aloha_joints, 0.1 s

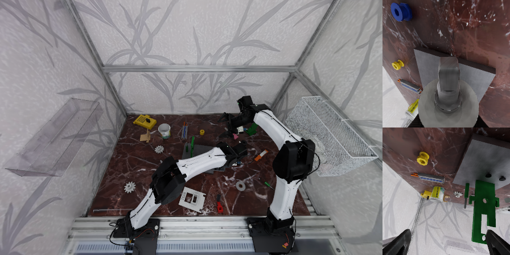R joints 11 118 109 -59 -40 106, 442 -110 195, 16 69 -71, -98 4 -19, 94. L joints -61 129 113 -66 -28 35, 296 -70 105, 47 12 -88, -88 11 -46, 40. Camera -51 61 800, 64 -1 -77, -1 -100 0
[-1.063, 2.248, 1.973, -1.153, -0.480, 0.616, 0.42, 0.193, 2.064, 1.897, -1.034, -0.706, 1.855, 1.00]

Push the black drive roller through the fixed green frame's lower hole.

[-1.009, 2.257, 1.916, -1.094, -0.542, 0.696, 0.29, 0.192, 2.072, 1.907, -1.041, -0.731, 1.879, 1.00]
